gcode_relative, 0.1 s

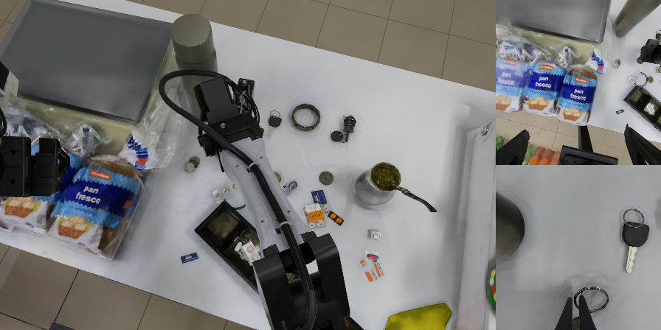R 488 119 27, 44 4 -90, 9 -100 -1, 5. L 254 323 309, 42 9 -90, 25 -97 2, 92. Camera 153 -4 782, 35 11 -93, 30 -96 0

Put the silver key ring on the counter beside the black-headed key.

T1 G91 G1 X1.2 Y0.6 Z-2.5 A-0.1 B-0.2 C0.0 S0.0
